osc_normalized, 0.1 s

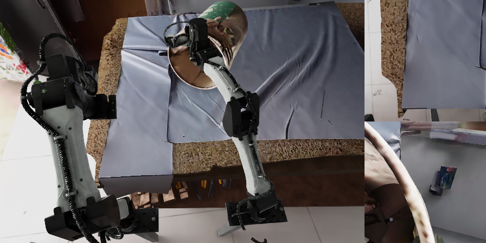R 685 -47 288, 97 5 -22, 21 12 97, 12. L 274 276 312, 47 -1 -88, 0 -100 1, 94. Camera -117 46 853, 53 -4 -85, -7 -100 0

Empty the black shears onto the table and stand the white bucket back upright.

[0.002, -0.001, -0.001, 0.000, 0.000, 0.000, 1.00, 0.000, 0.000, 0.000, 0.000, 0.000, 0.000, -1.00]
